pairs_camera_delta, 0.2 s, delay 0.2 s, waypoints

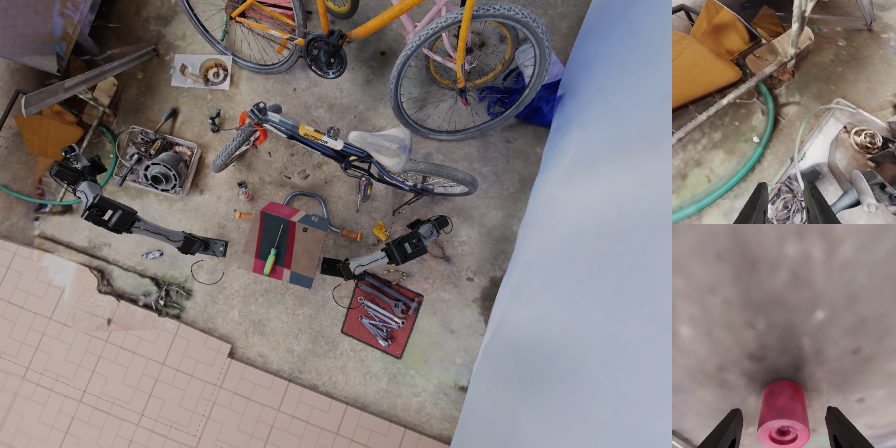R 398 40 1421, 0 7 100, 50 86 -6, 59. L -1060 -288 1232, -31 -71 63, 92 -39 2, 26. Camera 1445, 1 -8 -100

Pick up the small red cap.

R: position x=-3 y=+2 z=+2 rotation rx=-0.5 ry=-1.2 rz=-1.1 grip=+1 | L: position x=-1 y=+0 z=-1 rotation rx=-0.3 ry=+0.5 rz=+0.5 grip=+1
